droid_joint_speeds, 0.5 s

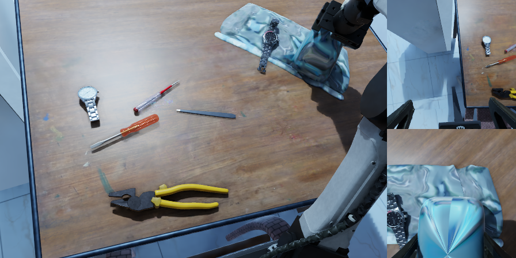R joints -31 127 112 -45 6 10, 461 -530 114, 37 -35 -86, -68 -74 1, 73. L joints 12 77 99 -85 6 11, 273 268 310, 47 -1 -88, -1 -100 0, 93. Camera 65 21 568, 40 -25 -88, -26 -95 15

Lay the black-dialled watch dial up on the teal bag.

[0.00, 0.01, 0.02, -0.03, -0.01, -0.01, 0.00, 0.00, 0.00, 0.00, 0.00, 0.00, 0.00, 0.00]
